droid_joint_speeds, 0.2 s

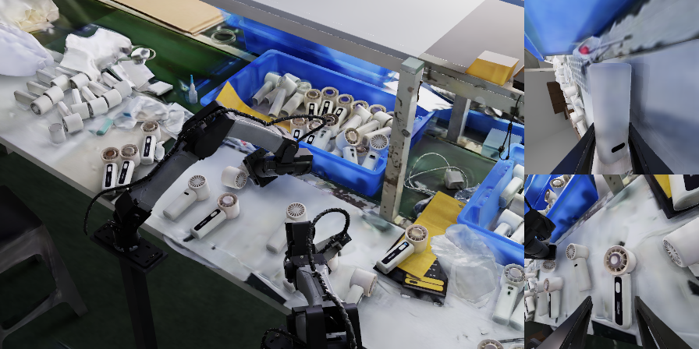R joints 46 37 15 -21 18 60, 196 -162 90, 70 28 -65, -15 -84 -53, 57. L joints -27 140 104 -71 -51 -27, 421 221 35, 20 77 -60, -4 -61 -79, 40. Camera -778 -762 1313, 61 47 -64, 61 -79 0

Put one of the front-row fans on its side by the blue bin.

[0.00, 0.00, 0.00, 0.00, 0.00, 0.00, 0.39, 0.00, 0.00, 0.00, 0.01, 0.03, 0.01, 0.43]
